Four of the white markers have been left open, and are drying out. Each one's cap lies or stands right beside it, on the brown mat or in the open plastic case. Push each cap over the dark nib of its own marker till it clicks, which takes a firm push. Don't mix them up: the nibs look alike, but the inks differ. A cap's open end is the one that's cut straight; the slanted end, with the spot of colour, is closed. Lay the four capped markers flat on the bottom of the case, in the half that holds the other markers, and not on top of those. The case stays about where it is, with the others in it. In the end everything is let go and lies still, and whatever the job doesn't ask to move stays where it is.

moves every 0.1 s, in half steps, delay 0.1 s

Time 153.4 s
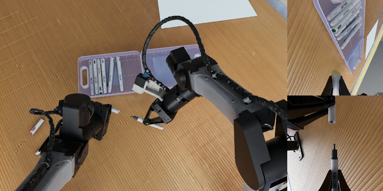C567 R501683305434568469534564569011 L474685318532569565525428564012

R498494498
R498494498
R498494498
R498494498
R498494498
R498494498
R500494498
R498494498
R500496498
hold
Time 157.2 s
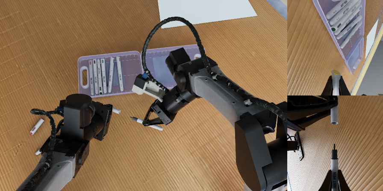C567 R501683304434568470534564569011 L475685318532569565525427564012

L512500495
L515502493498506500490
L517502493498506500490
L515502493
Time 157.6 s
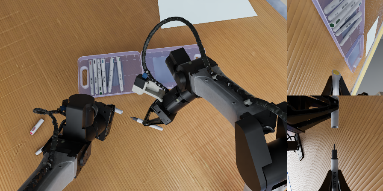C567 R501683304434568470534564569011 L476684318533569565526427563012

L515502493498506500490
L510502495
L510502495
L510502495
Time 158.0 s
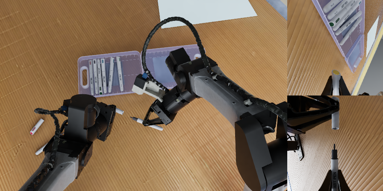C567 R501683304434568469534564569011 L477685318533569565527427563012

L510502495
L512502495
L510502495
L510502495
L510500495
L510500497
L510500497
L510498499
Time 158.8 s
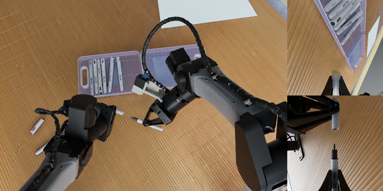C567 R501683304434568469534564569011 L477685317533569564528428564012

L510498499
L510498499
L508498499
L508498499
L510498499
L512498499
L512498497
L514498497500506498490
L516498497500506498490
L514496499500506498490
L508496501
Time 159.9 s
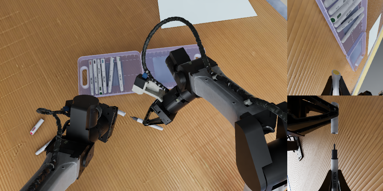C567 R501683305434569470535564569011 L478685316534570563529428564012

L506496500
L506498500
L506498500
L506498500
L506498500
L506498500
L506498500
L506498500
L506498500
L504498500
L504496500
R494498502 L506496498
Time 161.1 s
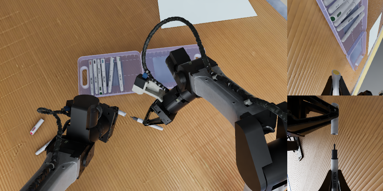C567 R501683305434569470535564569011 L479685316534570563529429564012

R488500505 L508496499
R479500510 L512496497
R469500514 L517496493
R462500519 L519496493
R456504519 L521500490
R450506520 L532500480
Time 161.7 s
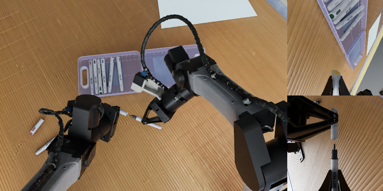C567 R500682306434569470536564567011 L480685317534569563527428564012

R451506516 L536502475504504506490
R446506520 L551502468504508504490
R444506518 L551504464504508506490
R449504514 L545504467502512504490
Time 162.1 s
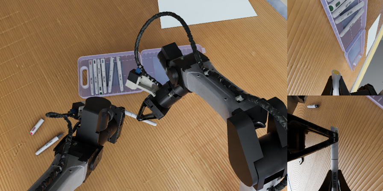C567 R496683308434569470536564568011 L484684316532569565525428565012

R451502514 L545500467502516500490
R453500514506500506490 L549498470502522498490
R453500514506500506490 L549498470500524496490
R463500511506500506490 L538498475500526496490
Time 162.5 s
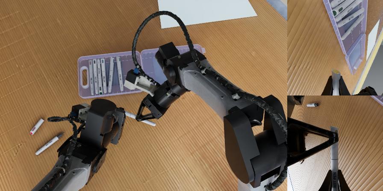C567 R496683308436570468537564567011 L483685315526570567523429566012

R469500508505500508490 L528498480500526496490
R475500506505500508490 L521498484502526496490
R480500502505500508490 L517498485502526496490
R482500503506498506490 L519498485502524496490
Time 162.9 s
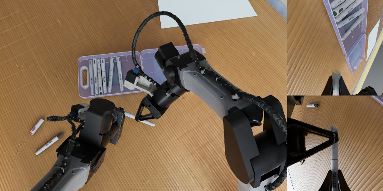C567 R495683308435569468537565566011 L482685316526570566524429566012

R488500501507496507490 L517498487502522496490
R492500499510494505490 L513496491502522496490
R496500498510494505490 L509498493502520496490
R500500498512494505490 L504498494502518496490
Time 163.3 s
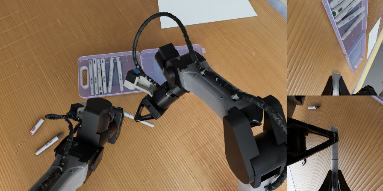C567 R495683308434568468538566565011 L482685316529570565525429566012

R502500498512494505490 L502498496502516498490
R502500498510492503490 L502498496502514498490
R502500498510492503490 L504498496502512498490
R500498500510492503490 L504498496502512500490
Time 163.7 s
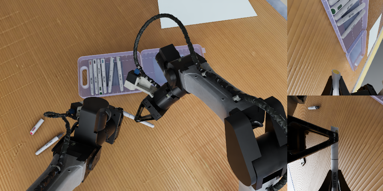C567 R495683307433568469538566565011 L482685315532570564526429565012

R500500500510492503490 L504498496502510500490
R500500500510492503490 L504498496504510500490
R500500500510492503490 L502498496504510500490
R500500500510492503490 L502498496504510500490
R500500500510492503490 L502498496504510500490
R500500500510492503490 L502498496502510500490
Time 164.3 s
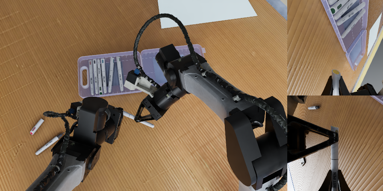C567 R495683307433568469537566565011 L482685315533570564526429565012

R502498498508494503490 L502498496502508500490
R502498498508494503490 L502498496502508500490
R500498498506496500490 L504498496502508500490
R500498498506496500490 L502498498504508500490
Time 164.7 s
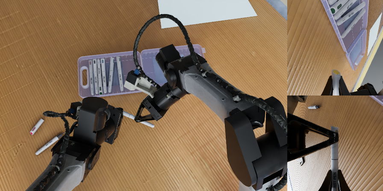C567 R495684307433568470536565567011 L482685315533570564527429565012

L502498498504508500490
L500498498504508500521
L500498498502508500521
L500498498502506500516
